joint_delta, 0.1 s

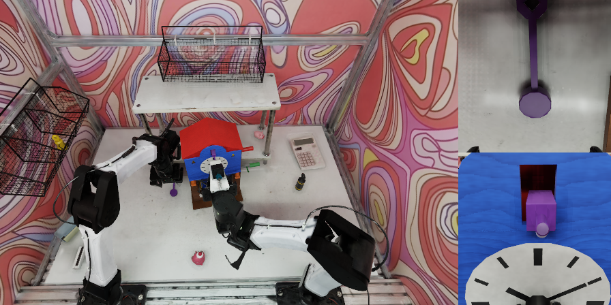R joints 61 88 41 46 48 1, 314 -17 248, 98 20 -1, 20 -98 -1, 15. L joints -21 117 94 -65 0 -24, 370 166 76, 1 0 -100, 7 -100 0, 66. Camera -123 -58 873, 63 -1 -78, -2 -100 -1

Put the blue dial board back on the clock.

R497504502503501499485 L500500500500500500501
